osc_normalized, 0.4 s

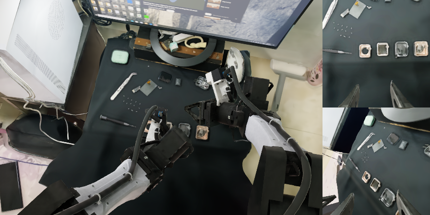R 429 -92 124, 28 73 -63, 44 -68 -59, 59. L 316 5 111, 46 2 -89, -1 -100 -2, 45. Camera 173 -28 949, 28 4 -96, 13 -99 0

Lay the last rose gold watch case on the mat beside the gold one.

[0.000, 0.000, 0.000, 0.000, 0.000, 0.000, -0.31, 0.002, 0.001, -0.003, 0.002, -0.005, -0.002, -0.01]
